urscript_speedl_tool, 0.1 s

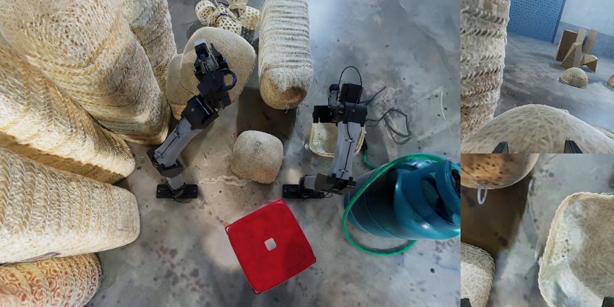R 397 938 487, -2 90 44, 100 2 0, 92. L -74 637 558, -26 -7 96, 94 -26 23, 41. Camera 1237, 0 95 32, 100 0 0

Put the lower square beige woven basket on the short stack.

speedl(in_tool([0.000, 0.000, 0.000, 0.00, 0.00, 0.00]), a=5) # right
rq_move(0) # right
speedl(in_tool([0.002, -0.074, 0.134, 0.55, 0.12, 0.02]), a=5) # left
rq_move(255) # left
